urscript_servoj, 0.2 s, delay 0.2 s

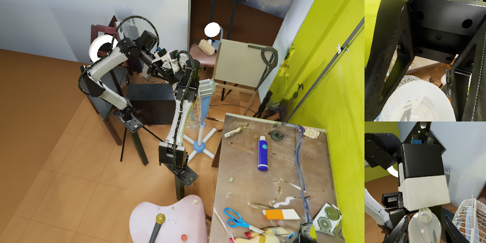R joints 30 66 79 -26 -53 -10, 199 43 434, 10 98 -14, 99 -10 -1, 46. L joints -15 66 84 -64 59 35, 192 31 383, 13 -92 -37, -98 -18 10, 36. Camera -278 -524 1127, 38 37 -85, 70 -71 0
servoj([0.5288, 1.1514, 1.3707, -0.4558, -0.9231, -0.1753]) # right
rq_move(128) # right
servoj([-0.2645, 1.1504, 1.4694, -1.1162, 1.0242, 0.6131]) # left
rq_move(157) # left

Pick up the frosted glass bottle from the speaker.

servoj([0.5283, 1.1437, 1.3666, -0.4559, -0.9237, -0.1772]) # right
rq_move(255) # right
servoj([-0.2645, 1.1512, 1.4695, -1.1107, 1.0244, 0.6145]) # left
rq_move(255) # left
